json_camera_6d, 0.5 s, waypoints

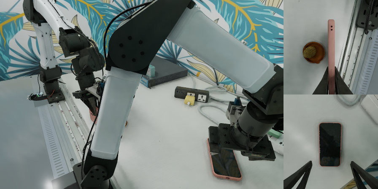R 242 158 482, 6 66 75, 98 9 -16, 93. L -161 61 637, 24 95 22, -71 32 -63, 12. Camera 432, 0 -88 -48
{"right": {"position": [0.242, 0.158, 0.482], "rotation": [0.179, -0.745, 0.643, 0.982, 0.094, -0.164], "gripper": 0.093}, "left": {"position": [-0.161, 0.061, 0.637], "rotation": [0.667, 0.007, -0.745, -0.707, 0.324, -0.629], "gripper": 0.012}}

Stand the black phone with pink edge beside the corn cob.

{"right": {"position": [0.242, 0.158, 0.482], "rotation": [0.181, -0.746, 0.641, 0.982, 0.100, -0.161], "gripper": 0.093}, "left": {"position": [-0.153, 0.073, 0.644], "rotation": [0.656, -0.002, -0.755, -0.712, 0.332, -0.619], "gripper": 0.000}}
